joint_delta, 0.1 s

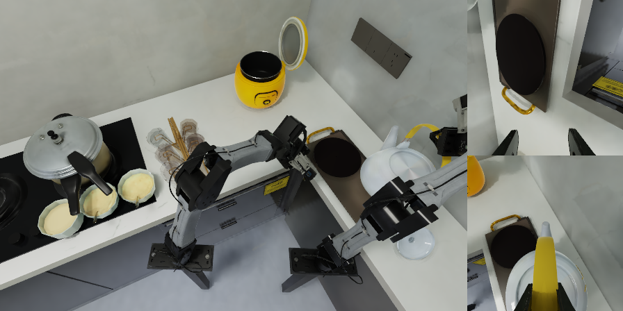R joints -62 95 114 -82 -42 -53, 262 -482 339, 75 2 -67, 3 -100 -1, 20. L joints -47 113 85 -22 11 97, 331 -173 115, 29 -60 -75, -42 62 -66, 47. Camera -177 40 900, 54 3 -84, 4 -100 -1

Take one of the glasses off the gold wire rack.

R588502506517505540480 L567403439437560401507
